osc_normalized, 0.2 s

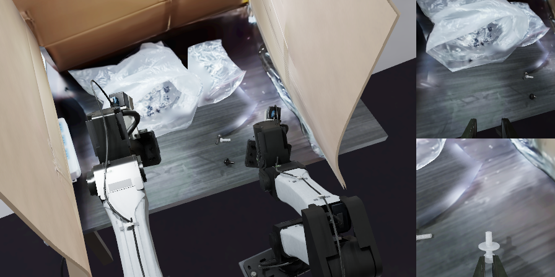R 271 -224 46, 66 -29 -69, -46 -88 -8, 9. L 297 68 232, 61 -36 -71, -30 -93 21, 24. Camera -188 130 1048, 46 -20 -86, -41 -91 0

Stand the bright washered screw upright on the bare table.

[0.018, 0.098, 0.020, -0.010, -0.018, 0.228, 1.00, 0.031, -0.044, -0.094, -0.060, 0.072, -0.117, 0.49]
